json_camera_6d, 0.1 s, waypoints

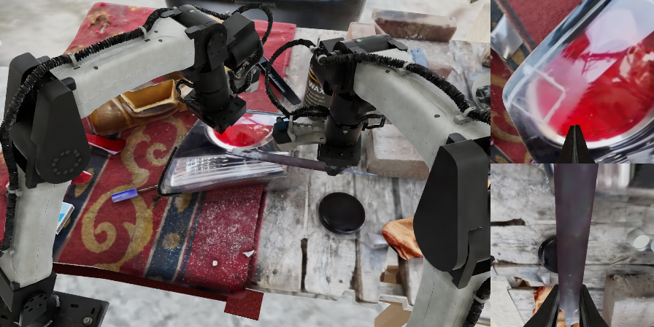R 161 5 700, 2 59 80, 19 -79 58, 19. L -48 -71 758, 8 48 87, 76 54 -37, 0. Camera 696, 0 -58 -81
{"right": {"position": [0.161, 0.005, 0.700], "rotation": [-0.981, -0.143, 0.130, 0.192, -0.792, 0.579], "gripper": 0.019}, "left": {"position": [-0.048, -0.071, 0.758], "rotation": [0.645, -0.692, 0.324, 0.760, 0.536, -0.368], "gripper": 0.000}}

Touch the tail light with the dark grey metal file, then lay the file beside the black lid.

{"right": {"position": [0.163, 0.013, 0.713], "rotation": [-0.980, -0.159, 0.116, 0.197, -0.795, 0.573], "gripper": 0.000}, "left": {"position": [-0.048, -0.059, 0.765], "rotation": [0.649, -0.676, 0.349, 0.758, 0.534, -0.375], "gripper": 0.000}}
